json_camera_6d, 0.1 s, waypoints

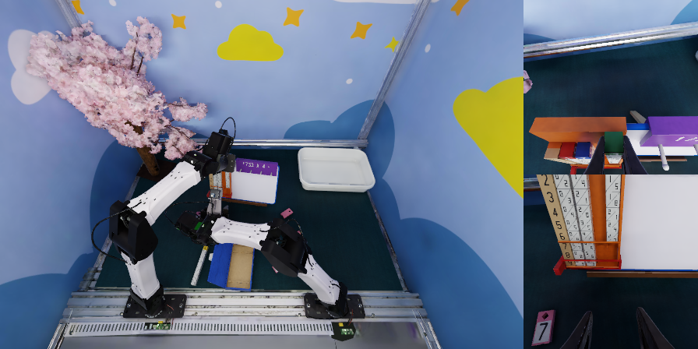R -160 134 885, 13 -36 92, 99 13 -9, 39. L -139 -55 887, 9 -13 99, 99 14 -8, 16. Camera 894, 1 -63 -78
{"right": {"position": [-0.160, 0.134, 0.885], "rotation": [0.088, -0.925, -0.370, 0.988, 0.128, -0.086], "gripper": 0.039}, "left": {"position": [-0.139, -0.055, 0.887], "rotation": [0.125, -0.982, -0.142, 0.988, 0.137, -0.077], "gripper": 0.016}}

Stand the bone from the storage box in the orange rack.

{"right": {"position": [-0.160, 0.134, 0.886], "rotation": [0.095, -0.924, -0.371, 0.987, 0.135, -0.084], "gripper": 0.040}, "left": {"position": [-0.140, -0.040, 0.891], "rotation": [0.114, -0.981, -0.155, 0.988, 0.129, -0.089], "gripper": 0.000}}
